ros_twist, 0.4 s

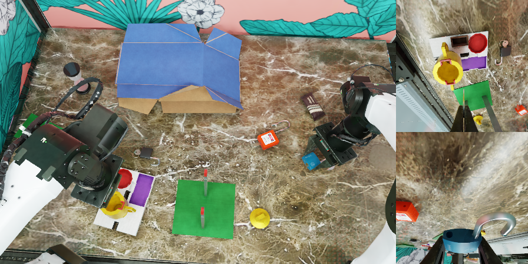R 300 -246 73, -19 37 -91, -85 -52 -3, 37. L 176 210 183, 6 -6 -100, 95 -31 8, 1. Camera -3 3 873, 41 5 -91, 6 -100 -2

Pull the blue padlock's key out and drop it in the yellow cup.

right_twist: {linear: {x: -0.031, y: -0.130, z: -0.056}, angular: {x: -0.20, y: -0.22, z: 0.10}}
right_gripper: {position: 0.023}
left_twist: {linear: {x: 0.020, y: -0.014, z: -0.011}, angular: {x: -0.05, y: -0.08, z: 0.06}}
left_gripper: {position: 0.000}
